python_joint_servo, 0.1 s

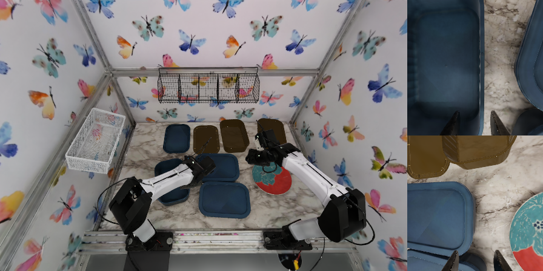R joints 21 83 68 -46 -5 26, 328 -168 172, 41 25 -88, -1 -96 -28, 37. L joints -47 92 64 -59 -22 -59, 246 145 101, 32 24 -92, 25 -95 -16, 31. Camera -122 67 906, 64 0 -77, -1 -100 0
right.servo_j([0.361, 1.452, 1.188, -0.803, -0.079, 0.452])
right.gripper.move(0.037)
left.servo_j([-0.819, 1.611, 1.115, -1.023, -0.391, -1.036])
left.gripper.move(0.031)

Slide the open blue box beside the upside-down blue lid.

right.gripper.move(0.038)
left.servo_j([-0.818, 1.643, 1.070, -0.928, -0.397, -1.042])
left.gripper.move(0.032)
